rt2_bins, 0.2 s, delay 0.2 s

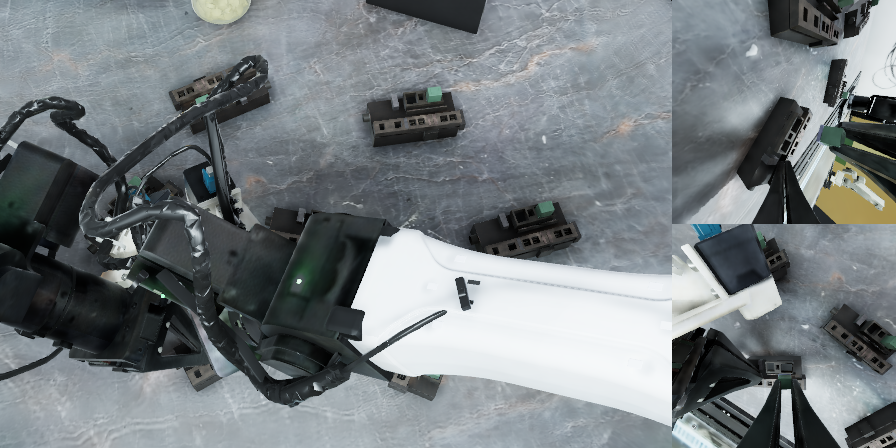R 173 68 74, 26 29 -92, 47 -87 -14, 13. L 145 110 38, -14 -72 -68, -17 -66 73, 0. Camera -5 -1 701, 37 -1 -93, 0 -100 1

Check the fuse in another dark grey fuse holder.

0 128 127 123 127 128 128 241 128 128 128 128 128 128 255
